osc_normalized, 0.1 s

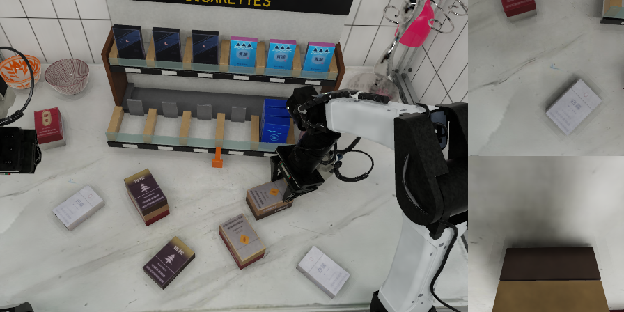R 303 -156 45, -11 31 -94, -93 -36 -1, 49. L 270 327 219, 49 0 -87, 0 -100 0, 75. Camera -120 3 742, 59 -7 -80, -5 -100 5

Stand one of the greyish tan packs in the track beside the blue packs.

[-0.016, -0.015, 0.042, -0.043, 0.009, 0.010, 0.09, 0.000, 0.000, 0.000, 0.000, 0.000, 0.000, -0.65]
